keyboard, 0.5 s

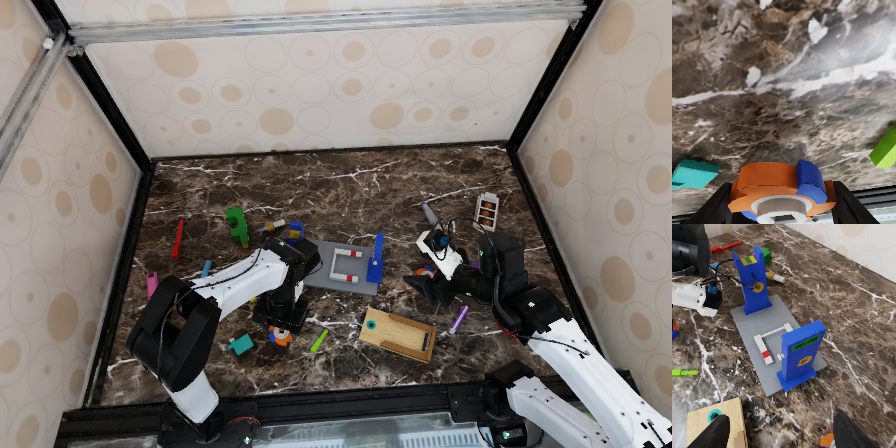R 167 728 364, -68 52 52, 60 0 80, 63. L -123 877 280, -8 96 -25, 96 1 -29, 61. Camera 927, 0 84 54, 100 0 0

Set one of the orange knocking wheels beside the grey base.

L> r1 x41
